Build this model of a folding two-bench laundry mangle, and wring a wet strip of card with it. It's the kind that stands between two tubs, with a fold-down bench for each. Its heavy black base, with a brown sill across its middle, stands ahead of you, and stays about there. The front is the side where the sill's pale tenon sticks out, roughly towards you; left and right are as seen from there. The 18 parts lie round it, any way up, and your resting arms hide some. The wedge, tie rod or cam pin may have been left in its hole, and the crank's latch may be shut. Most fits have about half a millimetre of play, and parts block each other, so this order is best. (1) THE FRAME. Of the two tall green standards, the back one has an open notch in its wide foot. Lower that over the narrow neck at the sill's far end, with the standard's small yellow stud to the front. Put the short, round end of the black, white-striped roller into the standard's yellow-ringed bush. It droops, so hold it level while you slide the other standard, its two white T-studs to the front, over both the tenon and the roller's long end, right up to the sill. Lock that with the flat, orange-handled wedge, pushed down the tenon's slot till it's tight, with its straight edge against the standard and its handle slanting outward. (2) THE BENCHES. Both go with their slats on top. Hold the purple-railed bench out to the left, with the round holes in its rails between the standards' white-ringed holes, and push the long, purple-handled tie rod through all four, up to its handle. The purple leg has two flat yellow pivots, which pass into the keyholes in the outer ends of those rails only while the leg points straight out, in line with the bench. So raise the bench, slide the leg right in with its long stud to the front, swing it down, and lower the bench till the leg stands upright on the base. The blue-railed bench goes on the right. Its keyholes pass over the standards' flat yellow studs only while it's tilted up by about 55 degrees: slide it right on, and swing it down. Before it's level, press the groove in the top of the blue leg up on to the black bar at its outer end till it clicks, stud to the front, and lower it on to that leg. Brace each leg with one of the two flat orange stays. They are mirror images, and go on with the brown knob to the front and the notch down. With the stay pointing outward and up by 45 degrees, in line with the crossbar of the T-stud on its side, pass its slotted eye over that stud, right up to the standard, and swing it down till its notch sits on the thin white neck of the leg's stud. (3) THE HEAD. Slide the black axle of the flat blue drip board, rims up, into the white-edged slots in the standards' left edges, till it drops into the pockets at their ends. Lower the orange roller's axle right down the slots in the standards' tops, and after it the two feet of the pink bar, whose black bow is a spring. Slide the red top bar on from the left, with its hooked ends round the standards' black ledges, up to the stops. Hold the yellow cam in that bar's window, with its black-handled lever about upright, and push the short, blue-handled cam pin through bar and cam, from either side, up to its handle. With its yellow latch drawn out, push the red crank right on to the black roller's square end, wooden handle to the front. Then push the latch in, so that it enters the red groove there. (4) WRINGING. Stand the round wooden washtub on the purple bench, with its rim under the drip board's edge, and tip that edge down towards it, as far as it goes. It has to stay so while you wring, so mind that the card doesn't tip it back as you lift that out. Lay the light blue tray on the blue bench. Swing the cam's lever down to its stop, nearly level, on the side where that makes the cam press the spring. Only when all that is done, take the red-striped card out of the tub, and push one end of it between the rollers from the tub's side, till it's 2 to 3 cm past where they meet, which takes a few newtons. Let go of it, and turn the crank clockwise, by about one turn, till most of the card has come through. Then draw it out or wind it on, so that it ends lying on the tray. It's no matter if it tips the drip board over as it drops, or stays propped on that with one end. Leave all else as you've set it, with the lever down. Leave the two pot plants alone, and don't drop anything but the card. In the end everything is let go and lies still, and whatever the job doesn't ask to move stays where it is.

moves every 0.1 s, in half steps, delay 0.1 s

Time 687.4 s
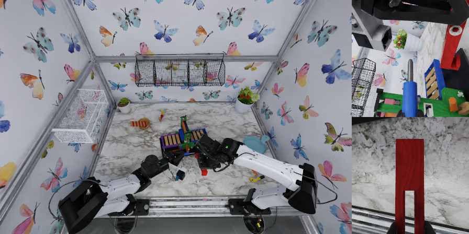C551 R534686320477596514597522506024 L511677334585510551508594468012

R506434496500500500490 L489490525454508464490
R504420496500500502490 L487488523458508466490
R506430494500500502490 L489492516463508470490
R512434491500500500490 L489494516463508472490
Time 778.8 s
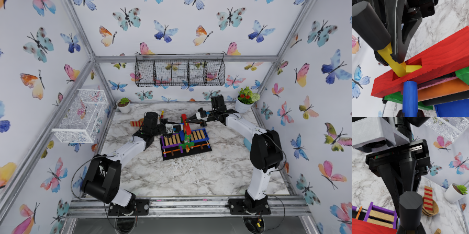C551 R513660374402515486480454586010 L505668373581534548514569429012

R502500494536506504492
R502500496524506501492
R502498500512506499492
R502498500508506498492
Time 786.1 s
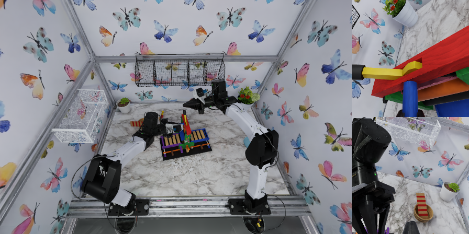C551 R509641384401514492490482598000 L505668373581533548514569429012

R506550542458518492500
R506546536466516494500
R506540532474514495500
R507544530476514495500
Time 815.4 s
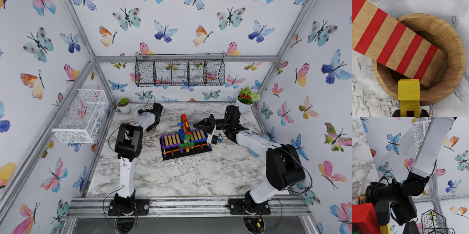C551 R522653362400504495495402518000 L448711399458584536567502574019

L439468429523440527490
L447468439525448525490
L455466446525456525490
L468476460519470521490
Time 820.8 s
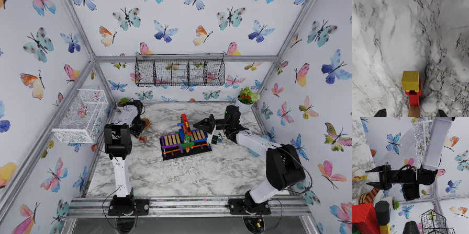C551 R522653362400504495495402518000 L438707380493600494532508594047

L515490529515504487500
L511496527514504491500
L509498528516502495500
L507498530518502497500
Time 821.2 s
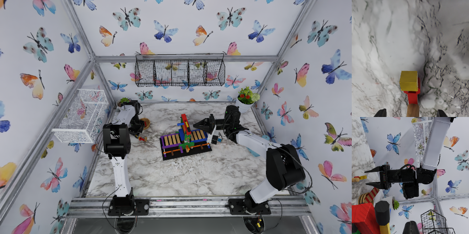C551 R522653362400504495495402518000 L438709379500600493533507594047

L506496536520502497500
L504490538520502497500
L504484540520502497500
L504480540520502497500
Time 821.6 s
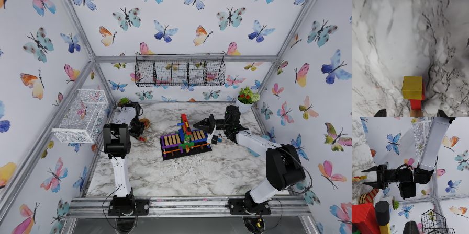C551 R522653362400504495495402518000 L439711378500600492533508594047

L504478538520502497500
L504478538520500497500
L502476540522500499500
L502478536520500499500
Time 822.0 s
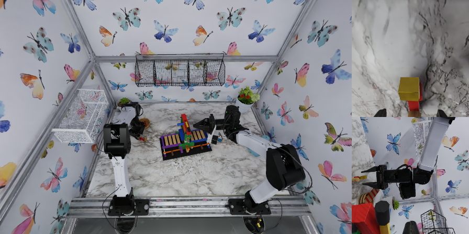C551 R522653362400504495495402518000 L439712379501600493533506594047

L501478528516500499500
L501476520512500499500
L501476512508500500500
L500478508508500500500
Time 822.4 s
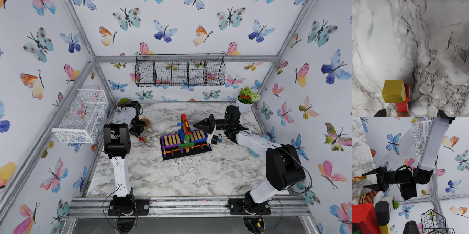C551 R522653362400504495495402518000 L439711383502600498533502594047

L500482504
L498488500
hold
L500506496
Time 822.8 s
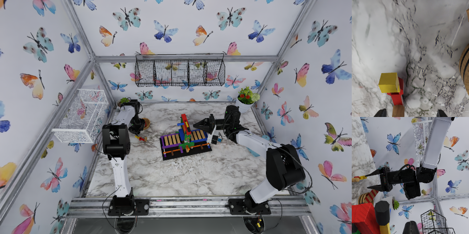C551 R522653362400504495495402518000 L439708384502600502533498594047

L500506496
L500508496
L498506496
L498506496
L500506496
L500506496
L500506496
L498506496
L500506496
L500506496
L500504498
hold
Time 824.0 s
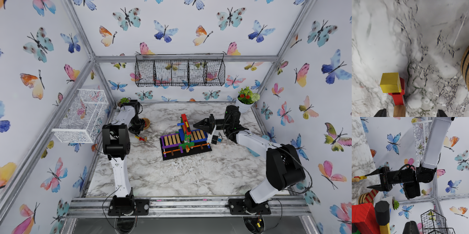C551 R522653362400504495495402518000 L439709383502600501533498594047

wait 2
L495516486498496502500
L489530469498490502500
L491544472500490504500
L492536492506492504500
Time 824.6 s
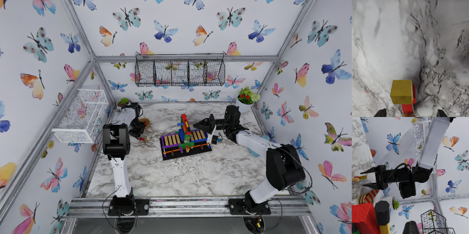C551 R522653362400504495495402518000 L439714379502600496532503595047

L495518518514496503500
L497510524514498503500
L499502518512498503500
L497496512508498502500
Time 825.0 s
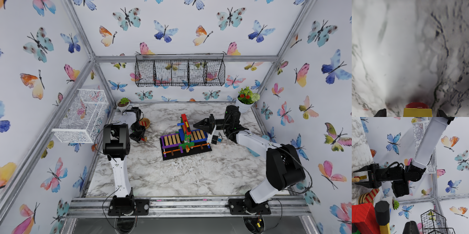C551 R522653362400504495495402518000 L439719378501600497530502595047

L498494508506498502492
L496492508506500502492
L496490506504500502495
L496490506
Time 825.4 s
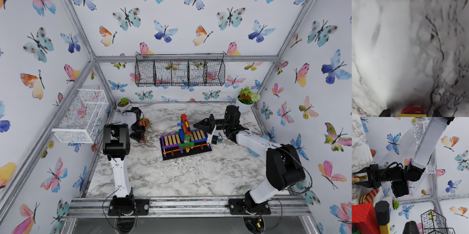C551 R522653362400504495495402518000 L439720378501600499530501595040

L498490504
L498490504
L498490504504500502491
L500492504504500500491
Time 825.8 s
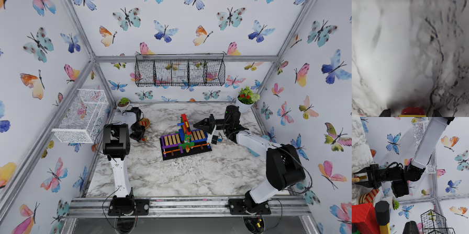C551 R522653362400504495495402518000 L439720378500600499530501595037

L500494504502500500495
hold
hold
hold
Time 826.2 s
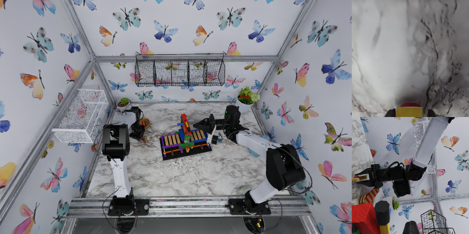C551 R522653362400504495495402518000 L439719379500600500530499595030

L500502500500500500469
L500502500500500500469
L500502500500500500481
L500502500500500500481
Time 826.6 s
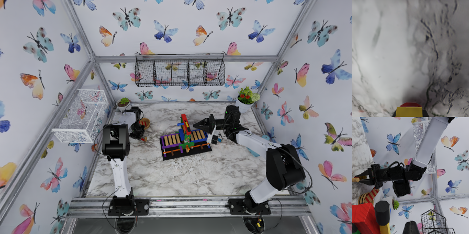C551 R522653362400504495495402518000 L439719379500600500530500595019

L500502500500500500481
L500492500
L498482500500498498490
L498468500
L500456500
L500440500
L500430498
L500444496
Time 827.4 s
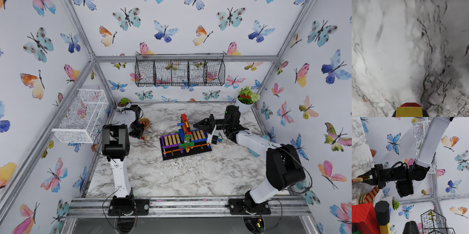C551 R522653362400504495495402518000 L439714380500600501530499595019

L500464492
L501484488
L500490490
L500490494
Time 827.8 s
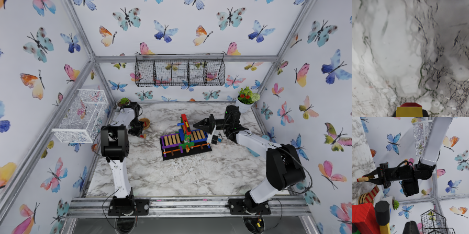C551 R522653362400504495495402518000 L439710380500600501530499595019

L500490496
L500490498
L500492502
L500492502
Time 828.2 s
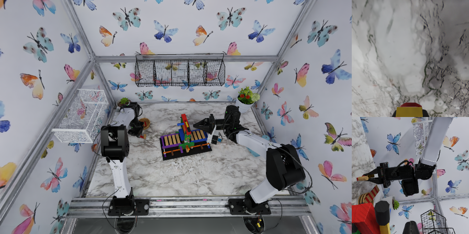C551 R522653362400504495495402518000 L439709379500600500530500595019

L500494502
hold
hold
hold
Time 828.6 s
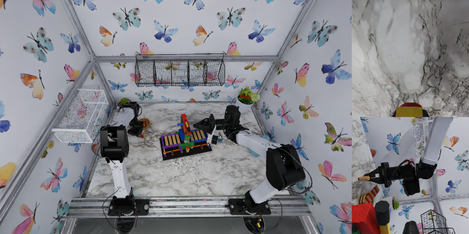C551 R522653362400504495495402518000 L439708379501600500529499596019

hold
R500506502492500500500 L499484476498500500490
R500512502484502497500 L500468452496500500490
R500512504484502497500 L500470450
R502516504482502495500 L499468434494500504490
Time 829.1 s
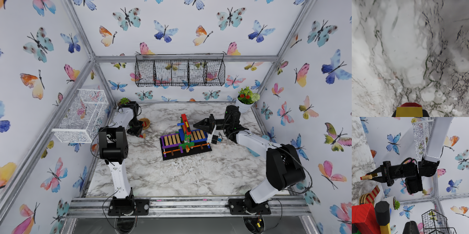C551 R522653362400504494495402520000 L439704377501600502529498596019

R502518504478502495500 L499474426492502506490
R502520506476502493500 L498474412490502508490
R503524512466504492500 L508470412497508520490
R505528516454504490500 L518474417502514532490
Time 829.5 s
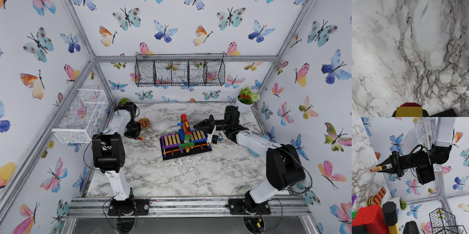C551 R522656362400505494493404528000 L439697367500600503529498596019

R505530520447506487500 L533490439506522542490
R505536520441506485500 L540504468508526546490
R505544518437506485500 L536514492512524549490
R507548516435508485500 L534516502516524549490
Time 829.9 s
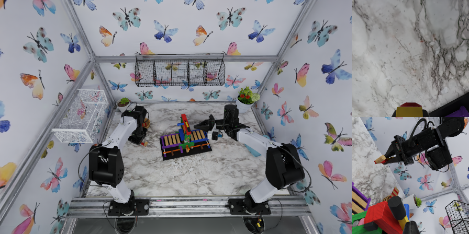C551 R523658363401509495489413547000 L447692357485599508542499591019

R509548512435508485500 L536508506522524547490
R510544510435508485500 L538498508528524545490
R510540508435508485500 L540492508532524544490
R510540506435508485500 L542488508536522542490
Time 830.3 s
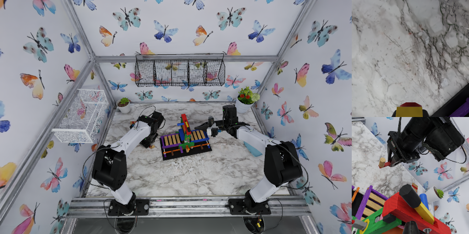C551 R524663364401513495486427568000 L455692356471594518554501584019

R510540504435508485500 L544486504538522538490
R510540502435508485500 L546482504542522536490
R510538498435508485500 L550476500544524534490
R512536497435508487500 L552472498547524532490
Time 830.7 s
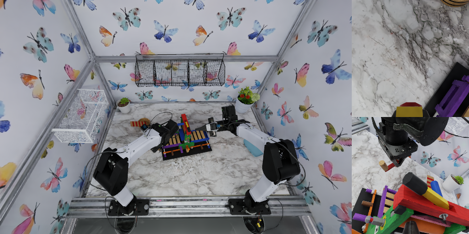C551 R526667364402518494485449585000 L466690355461584538567497574019

R512536495435508487500 L554468493549524528490
R512536495435508487500 L555466489551524524490
R512536495435508487500 L555462485553524521490
R510538490435508487500 L557460481553524517490
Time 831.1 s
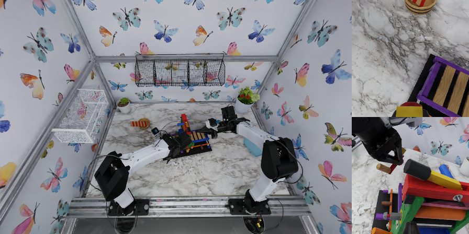C551 R528671363403522492487479597000 L478685351462568562580491559019

R513540489435508487500 L557458475555522513490
R513540489435508487500 L557456471556522511490
R508530492450506490500 L535466484544514508490
R508528492452506490500 L535464480542514506490
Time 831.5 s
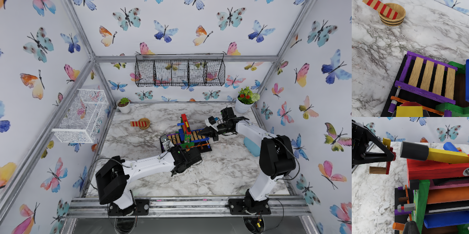C551 R530676361404525489490506599000 L490680345471552581588482544019

R509528488450506490500 L539462474544518502490
R508524492456506490500 L535468474540516504490
R508526492458506490500 L549478476536518500490
R508524492458504492500 L561484483534516496490
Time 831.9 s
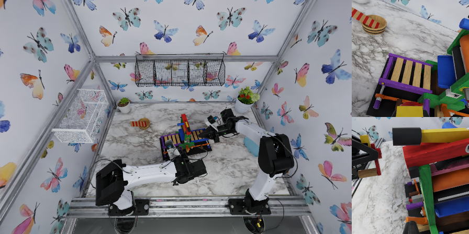C551 R532679360405527487494524597000 L497675340480539590592475531019

R508524490456504492500 L575490482534520494490
R508524490454506492500 L580516496526516501490
R509522486452506492500 L577540518520510507490
R509520486452506492500 L571556533513504513490
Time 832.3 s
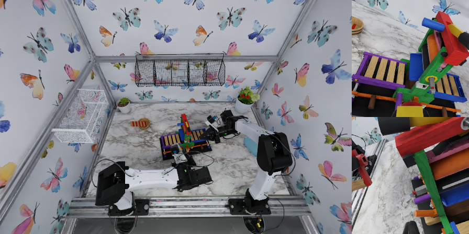C551 R533681358405528485497540591000 L508673337491530595592465519019

R509522486450506490500 L560558545511502513490
R509520486452506490500 L548552548512500511490
R509518488456504492500 L540544546512498509490
R506514490464504494500 L530536535510498508490
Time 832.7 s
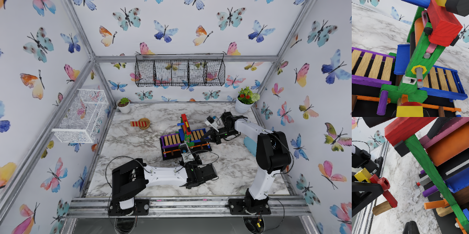C551 R534683356406529482501555583000 L515681343491528596593469517019

R506514492466504494500 L516528533508498508490
R506514490466504494500 L508516532508498506490
R506514492466504494500 L502512532506498506490
R504514492470502495500 L499518526504500506490
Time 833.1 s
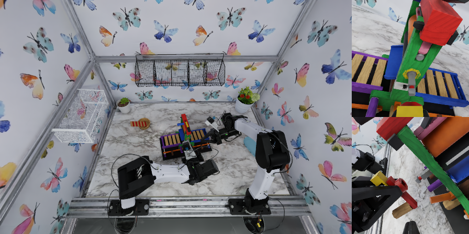C551 R535684354406529481505566575000 L518684349490525596593469518019

R504512494472502495500 L499524520502500508490
R502510496478502495500 L499530512502502510490
R504512494468504494500 L500528506502502510490
R508514490458504492500 L500530502500502510490
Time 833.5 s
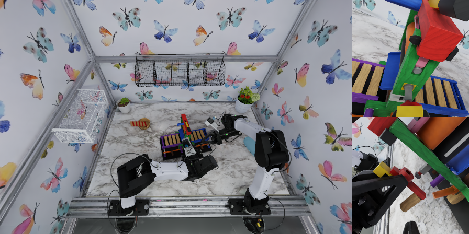C551 R536684354407529479507572569000 L518683352490524597593468518019

R511514488454506492500 L500528500500500508490
R511514488454506492500 L498528500500500508490
R507510488464504492500 L498528500500500508490
R502508492474502495500 L498526500500500508490
